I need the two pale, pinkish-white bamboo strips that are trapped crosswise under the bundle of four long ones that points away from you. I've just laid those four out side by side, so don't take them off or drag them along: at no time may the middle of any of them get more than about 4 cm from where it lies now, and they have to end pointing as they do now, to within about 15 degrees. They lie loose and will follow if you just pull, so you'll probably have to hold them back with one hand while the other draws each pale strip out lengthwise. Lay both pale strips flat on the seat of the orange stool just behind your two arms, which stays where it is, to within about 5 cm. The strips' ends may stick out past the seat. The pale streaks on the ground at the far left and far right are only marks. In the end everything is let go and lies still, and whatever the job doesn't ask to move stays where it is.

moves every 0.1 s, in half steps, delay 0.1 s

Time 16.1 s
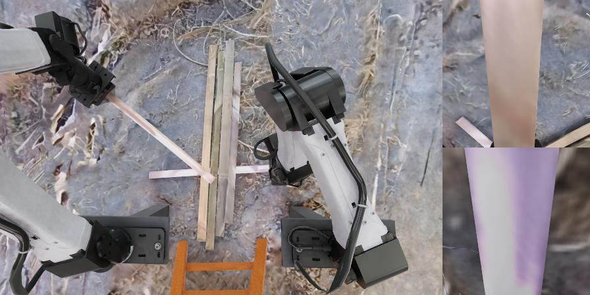C584 R539705252499600499504499400020 L422654301497600500568502574019

R493510501 L648440457501562499490
R496508501 L651446443501562499490
R499506501 L651450434501560499490
L647460421501556499490
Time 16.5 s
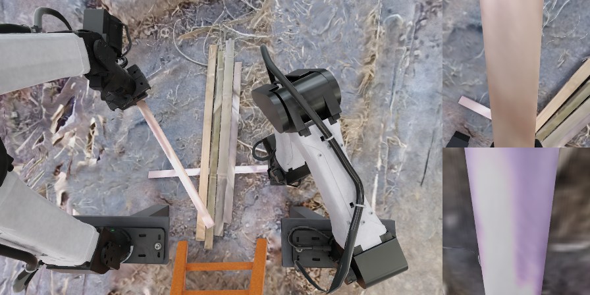C584 R538707252499600499503499400020 L447646294498600500589502545019

L643466414503552497490
L636474399503548497490
L627478390503544497490
L609482374501536499490
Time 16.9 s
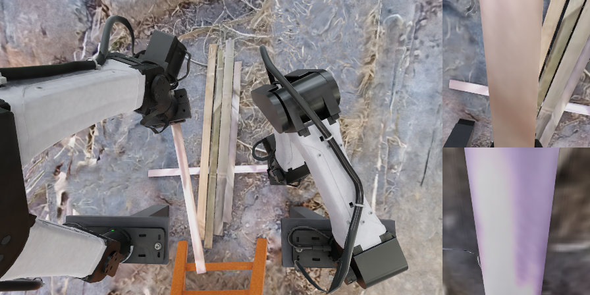C584 R538707252499600499502499400020 L471643278498600500599502514019

L597484367503528497490
L573486354504520496490
L557490347504514496490
L531494336503506497490
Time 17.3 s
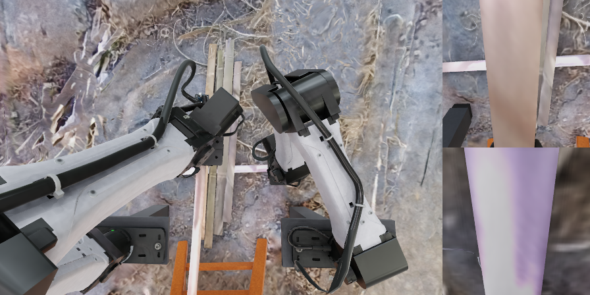C584 R538707252499600499502499400020 L486641255498600500600502491019

L514498336503500497490
L498502334503492497490
L492506337504488496490
L485512339503484494490
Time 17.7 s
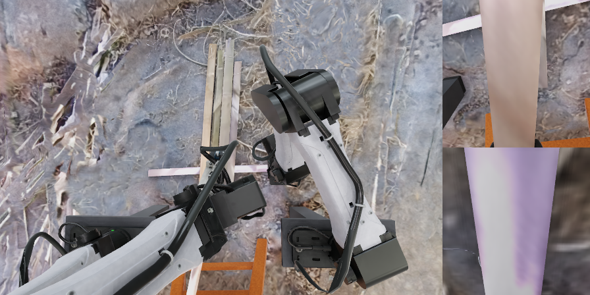C584 R538707252499600499502499400020 L488641226497600501598503480019

L481518343501480496490
L478526354503476497490
L475532362503474497490
L469536396503472500490
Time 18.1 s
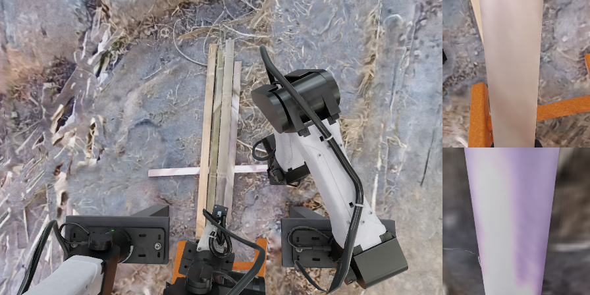C584 R538707252499600499502499400020 L487645200499600502597502476019

L477530425503472500490
L491516462501476499490
L502504482501482496490
L507498490499486493490
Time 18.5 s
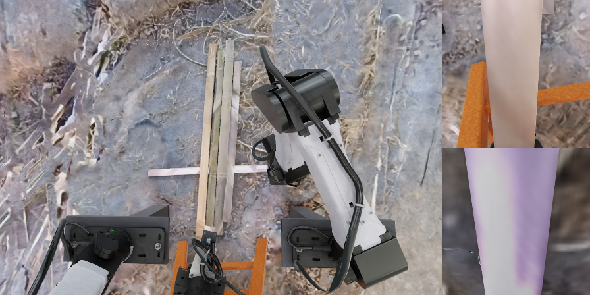C584 R538707252499600499502499400020 L483649192496600505598505483019

L509498492499490493490
L509498492499494493490
L507498493500496494490
L504496496
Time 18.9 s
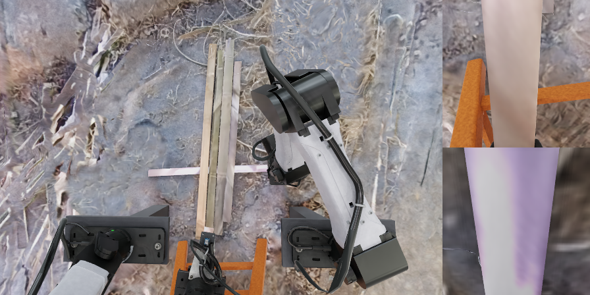C584 R538707252499600499502499400020 L484649191497600504599503486019

L503498500
L503498500
L503498500
L503504500
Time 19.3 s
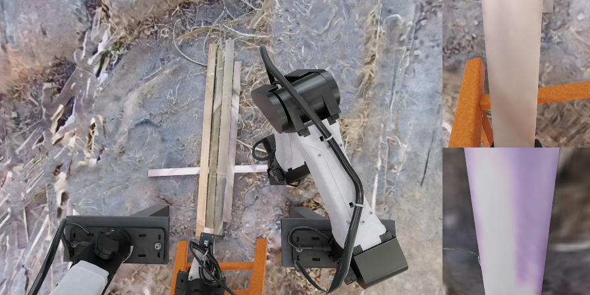C584 R538707252499600499502499400020 L484649190498600504599503487019

L500500500500500500490
L500500500500500500490
hold
hold
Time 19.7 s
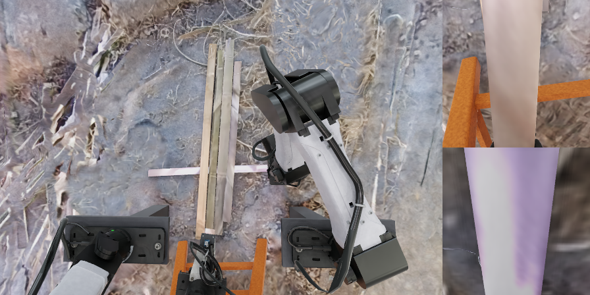C584 R538707252499600499502499400020 L485649190499600504599501488019

L496500501501502501530
L497500503501502501530
L499500501501502501522
hold
hold
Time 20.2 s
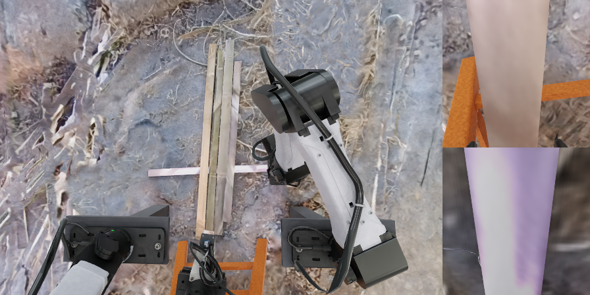C584 R538707252499600499502499400020 L485649190499600504599501488048

hold
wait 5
L499478501
L499456501
L510422513497500494500
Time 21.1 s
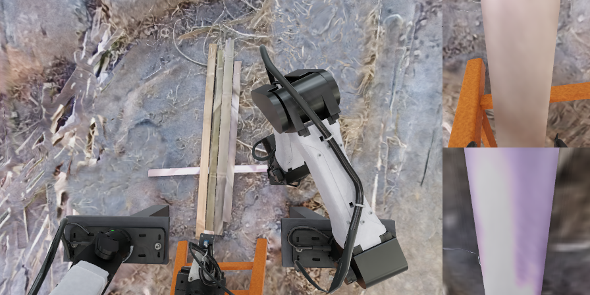C584 R538707252499600499502499400020 L482647191495600506599506488048

L525398526495498489500
L533424577496498484495
L539460621499498484495
L528490652503502489493
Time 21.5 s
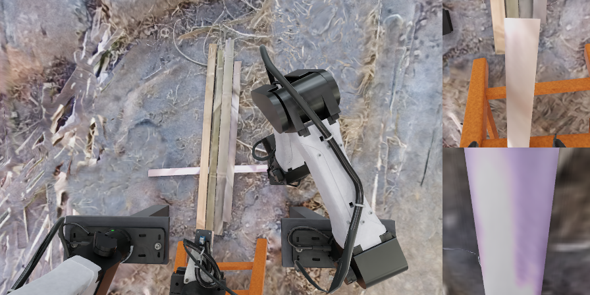C584 R538707252499600499502499400020 L488633201502600504600499495044

L509502661506508494500
L503508661507514496494
L506510658509516494500
L518526653510518493491
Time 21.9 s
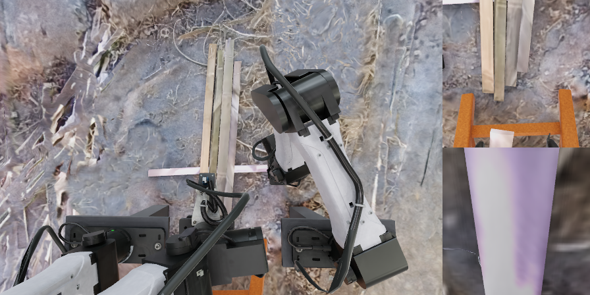C584 R538707252499600499502499400020 L490634228504600506600496501036

L535536650513520487493
L549572614520522480487
L553604577523522478490
L536636523520520483487
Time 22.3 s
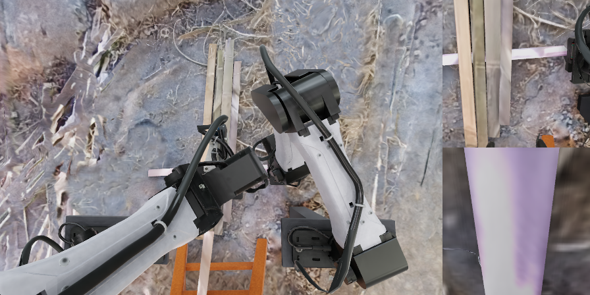C584 R538707252499600499502499400020 L503644252522596519598479493020

L507658485513516493491
L488668470508510500492
L486666469506508503500
L481652477501504504500
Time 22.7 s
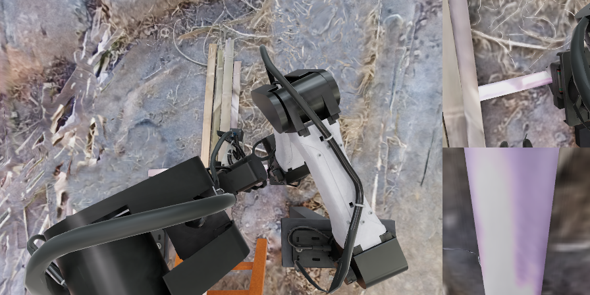C584 R538707252499600499502499400020 L507672251530592524595473484005

L492632491
L500596500503498497495
L501572499503498497495
L499536499
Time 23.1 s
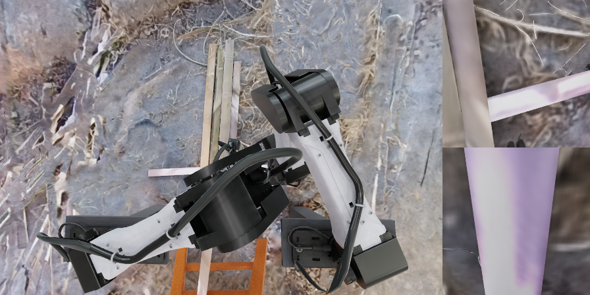C584 R538707252499600499502499400020 L506692250530592525595474483000

L500514500
hold
hold
hold
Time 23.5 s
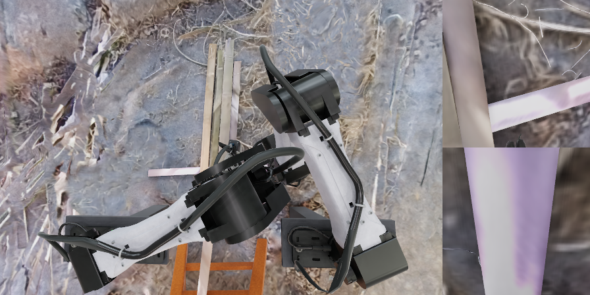C584 R538707252499600499502499400020 L506694250529592525595474482000

hold
L494500497
L493500496
L493500496
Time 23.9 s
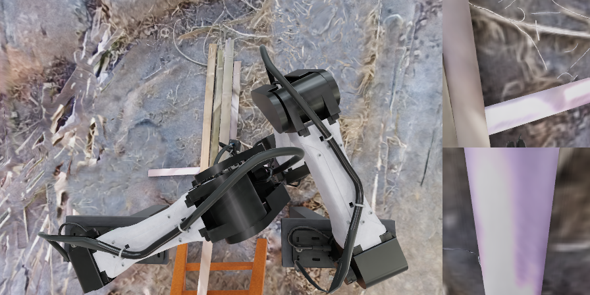C584 R538707252499600499502499400020 L507693250531592526595473483000

L493500496
L494500497
hold
hold
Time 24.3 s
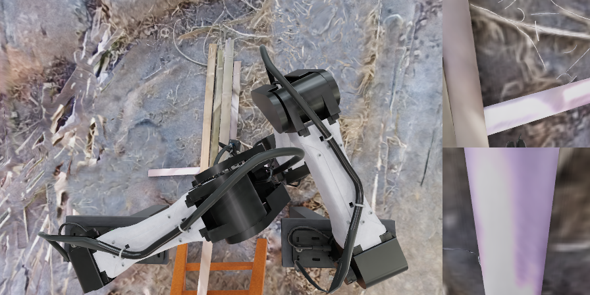C584 R538707252499600499502499400020 L507693250531592526595473483000

hold
L501504513
L505510528
L509518547
L516522565
L523534564
L522546554500506500500
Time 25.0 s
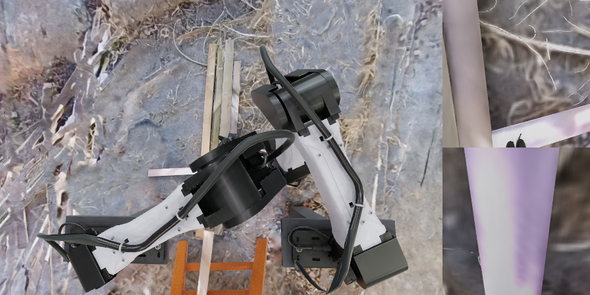C584 R538707252499600499502499400020 L507697258529592527596474486000

L509558530499508501500
L500560514497508500500
L491544508499506499500
L491526511500506497500
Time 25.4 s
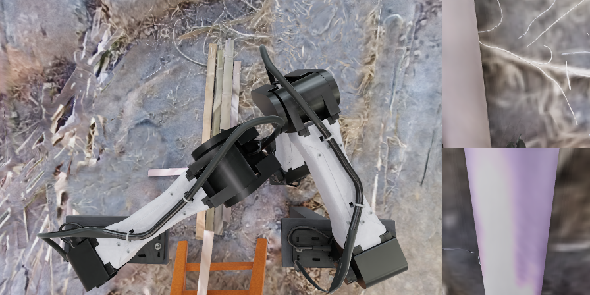C584 R538707252499600499502499400020 L506707260528592526596475485000

R511496500 L496510513
R520494500 L494508511
R528492498 L493508510
R537490495 L491510508
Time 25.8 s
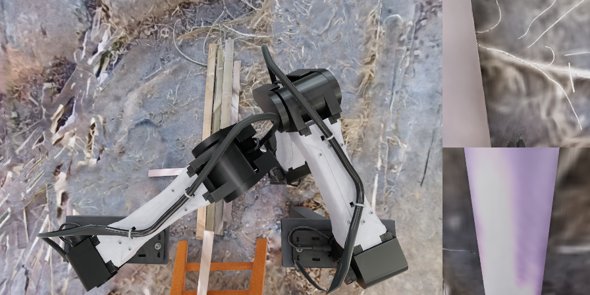C584 R539707253499600500504500400020 L508707261531591525595472484000

R541488491 L486510505
R543488489 L482512504498502507500
R548486487496502496490 L475512502500500508500
R555484485496502493490 L472512502500500508500
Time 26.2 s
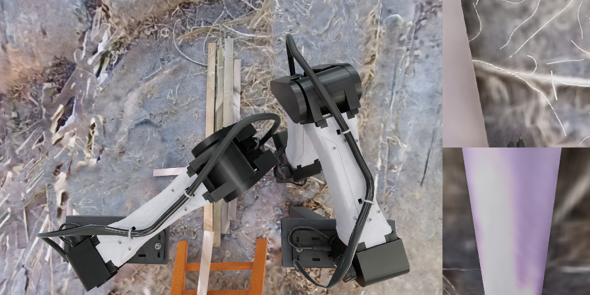C584 R543706254497600501504501400020 L511706262535590525593468482000

R568480487497502491490 L469514502500498511500
R578476488497502489490 L466514502500498511500
R596474490499500487490 L459516501500496514500
R609470494499498484490 L453518498500496517500
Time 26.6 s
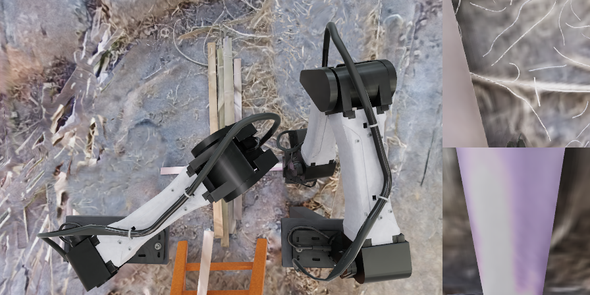C584 R551705252495600499500499400020 L514705263539589525592465481000

R620472500500496483490 L451520498500496517500
R627474507502492479490 L446522496500496520500
R633478510503492477490 L441524494498494521500
R637480512502490476490 L438526493500494523500
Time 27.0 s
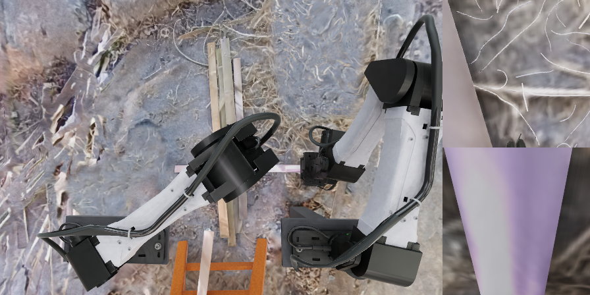C584 R564703251491600499497499400020 L515704264541588525591463480000

R643484518502490476490 L436528492500494523500
R648486526502488476490 L434528492498494524500
R657488529503488475490 L432530491498494524500
R662488532506488475490 L434528489498494524500
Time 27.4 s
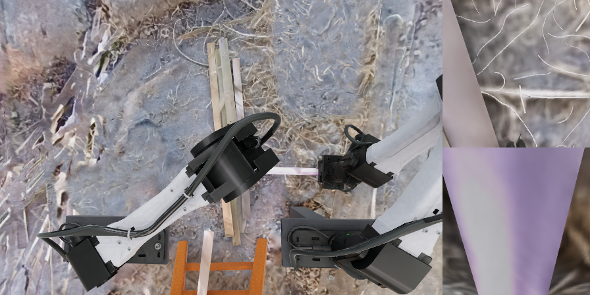C584 R575703248486599497496496400020 L516704264542587526591463480000

R675490534505488470490 L431530489498494524500
R690492538505488468490 L432530491498494524500
R712494540502490459490 L431530489498494524500
R500500500500500500490 L500500500500500500500
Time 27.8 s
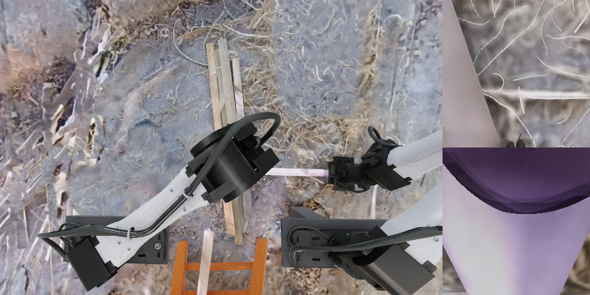C584 R579702248479598497497496400020 L516703264542587526591463480000

R500500500500500500490 L500500500
R490498493 L494504497
R490496493 L490506493
R490496493 L490506493
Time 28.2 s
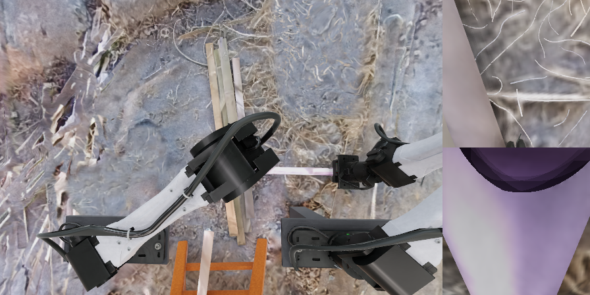C584 R582702249482598497497497400020 L516703265541587527591463480000

R492494494 L490506493
R492494494 L492504494
R489492494500502503490 L492504494497498508500
R485492496500502500490 L496502496497496514500
R479490493500502497490 L496500496495492521500
R473490493499502493490 L496500499497488525500
R479492493497504494490 L497498497500490520500
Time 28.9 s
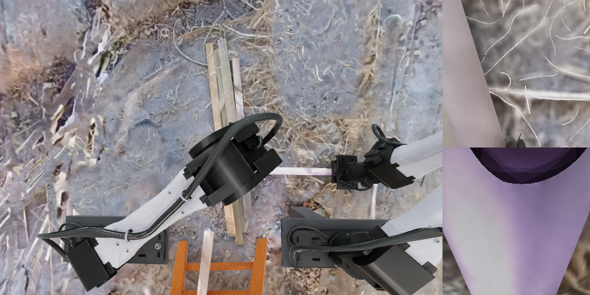C584 R580701249483599499498499400020 L514704264530592524595473484000

R480492491496506493490 L503496500500490517500
R483494491496506490490 L506492503500488520500
R486494491496506490490 L510490504500490517500
R486496488495508489490 L514488506501490516500
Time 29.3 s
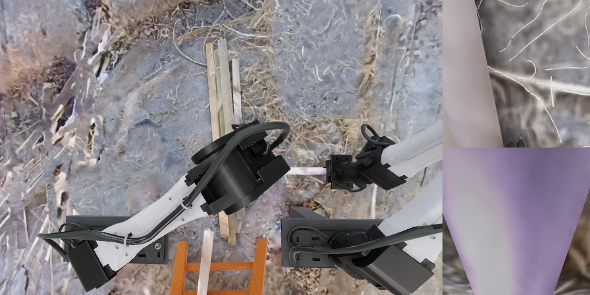C584 R577701250486599500500500400020 L511705262514597522599488488000

R489498486493508487490 L517484509501490516500
R489498486493508487490 L520484509501490513500
R490498484493508487490 L523484509501490513500
R490500484493508484490 L524486510503490514500
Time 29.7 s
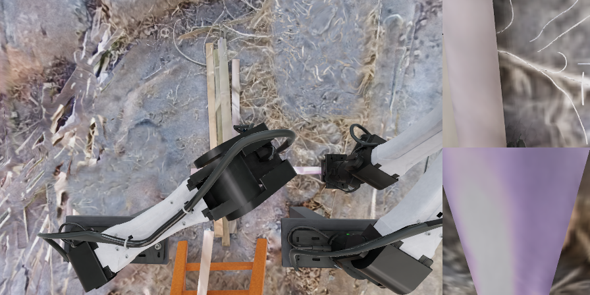C584 R574700250490599501500501400020 L507705261498598519600504493000

R493500484493510484490 L530486513503492509500
R496500482493510484490 L532488519506492509500
R497500480492510483490 L527492519504490510500
R497500480492510483490 L522494517505490511500
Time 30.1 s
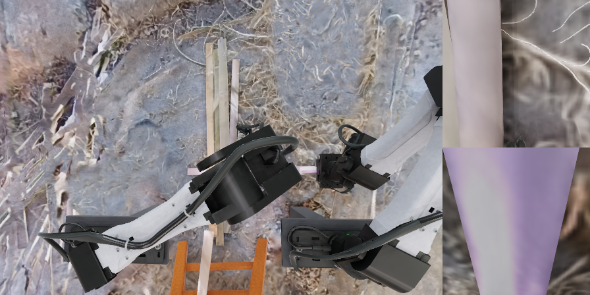C584 R571700251494600502500502400020 L505704260484598515598517495000

R499500482492510483490 L518498516507492510500
R500500480493510482490 L518498516507492510500
R500500480493510482490 L518498516506494509500
R506500480493510484490 L525498517507494502500
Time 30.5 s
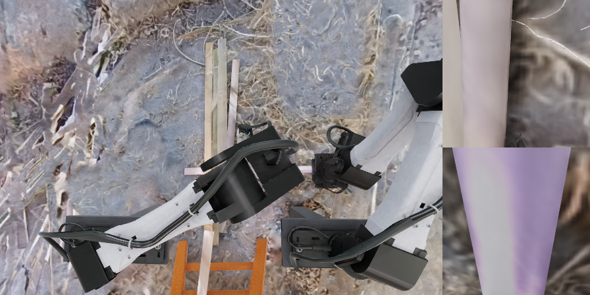C584 R569701251498600502500502400020 L502705260471595513596529498000

R512500480492510486490 L531498517509496494500
R516498482493508487490 L532496516507498493500
R514498483493508487490 L531496515507498493500
R516498485495508489490 L531496515507498493500
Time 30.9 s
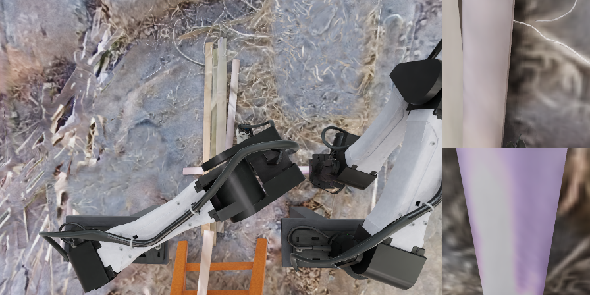C584 R568701250499600502500502400020 L502705260470594513595531499000

R516498482495508489490 L531498515507498493500
R516498485495506489490 L524498510506500494500
R514500492496504490490 L515498504
R516500499499502490490 L507500502
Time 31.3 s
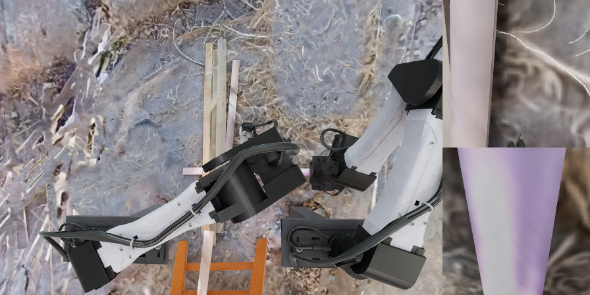C584 R568701248500600499497499400020 L505705262472595515596529500000

R516500502500502492490 L506500503
R513500502500502494490 L503500503
R508500503 L503500503
R506500503
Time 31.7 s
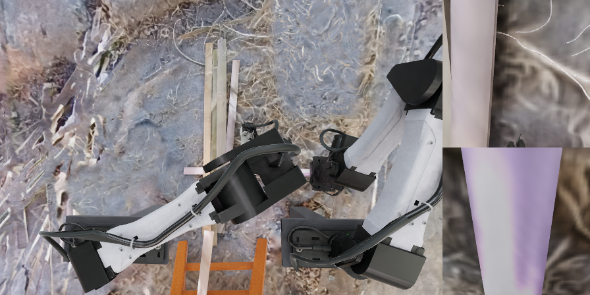C584 R569701248503600499497499400020 L506704262472595515596528500000

R506500503
R506500503
R504500504
R504500504
R504500504
R503500503
R504500504
R503500503
R503500503
R503500503
R503500503
R503500503
R503500503
L499506499
L497512500500504500500
L497510500
L497512500
L499512501
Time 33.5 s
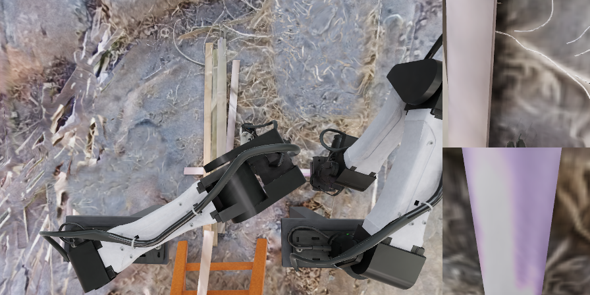C584 R569701248503600499497499400020 L505706262472595515596529500000

L500516503
L499516501
L501516501
L501514501
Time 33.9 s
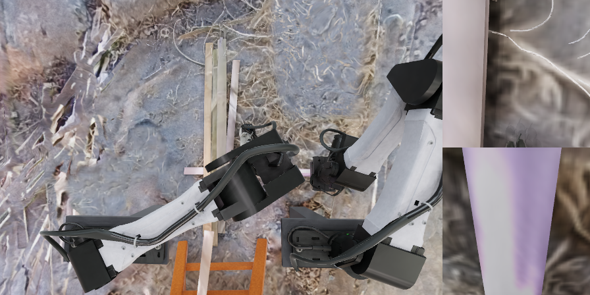C584 R569701248503600499497499400020 L505709261472595515596529499000

L503516503
L501516501
L500500500
L500500500
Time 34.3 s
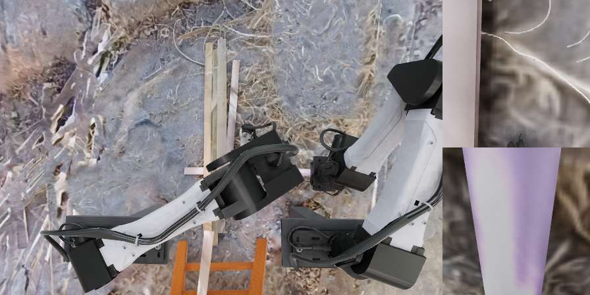C584 R570701248504600499497499400020 L505710262472595516596529499000

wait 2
R506500500
R511500500
R513500502
R511500503
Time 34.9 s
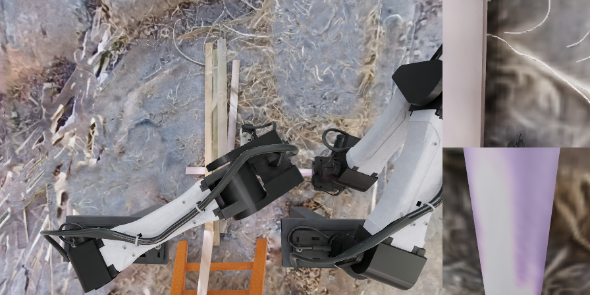C584 R572701248505600499496499400020 L505710262472595516596529499000

R511498503
R508498503
R507498504
R507498507501496504490
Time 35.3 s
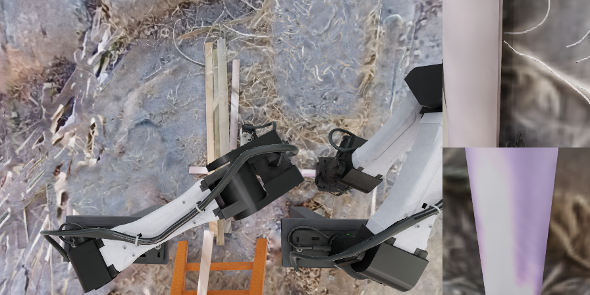C584 R575701247506600498495498400020 L505710262472595516596529499000

R507496507501496504490
R508496509503494506490
R510496510504494504490
R508496511504494504490
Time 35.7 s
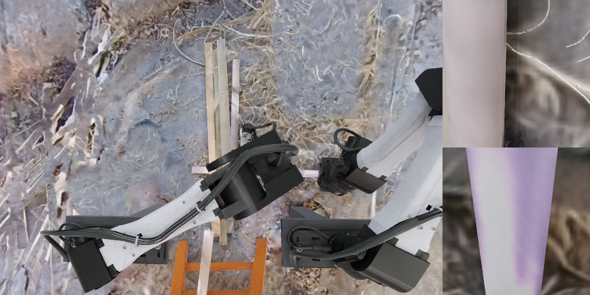C584 R577701246506600497494497400020 L505710262472595516596529499000

R507494513504494507490
R508494514504494507490
R507494516506492506490
R503496514507492507490
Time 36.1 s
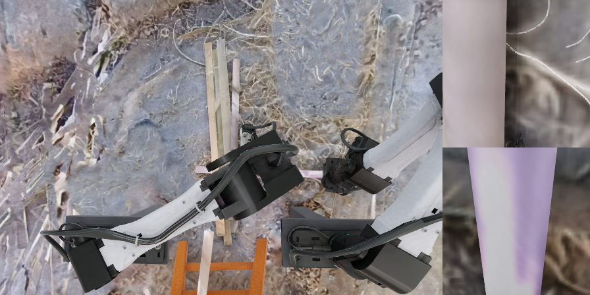C584 R580701246507600496494497400020 L505710262472595516596529499000

R504496516506494509490
R504496516506492509490
R505494517507492507490
R505494517507492507490
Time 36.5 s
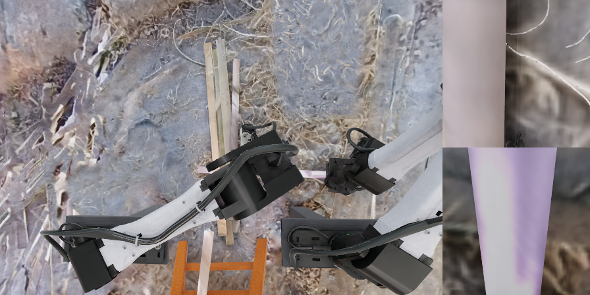C584 R583701246507600496494496400020 L505710262472595516596529499000

R503494517507492507490
R504496518508492509490
R507496518508492509490
R507494518507492510490
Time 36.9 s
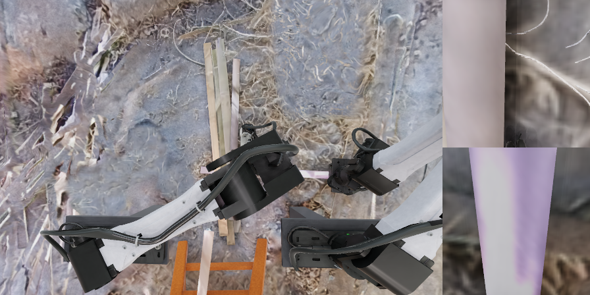C584 R585702245508600495494496400020 L505710262472595516596529499000

R505494520507492510490
R504494521510492510490
R501494521510492510490
R501494521510492510490
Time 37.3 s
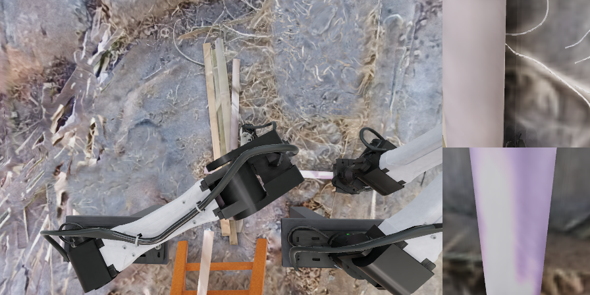C584 R588702245508600494493495400020 L505710262472595516596529499000

R501494524510492510490
R501494524510492510490
R501494524510492510490
R503494523511492511490
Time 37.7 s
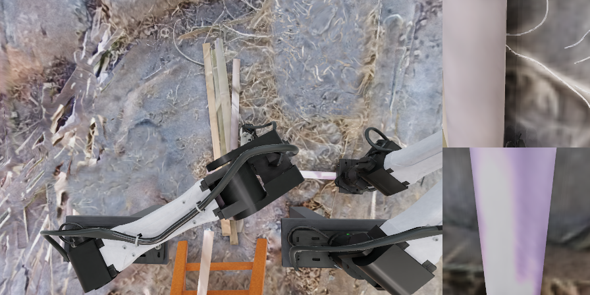C584 R590701245508599493493494400020 L505710262472595516596529499000

R501494521511492511490
R501494524511492511490
R500494525513490510490
R501494527514490512490
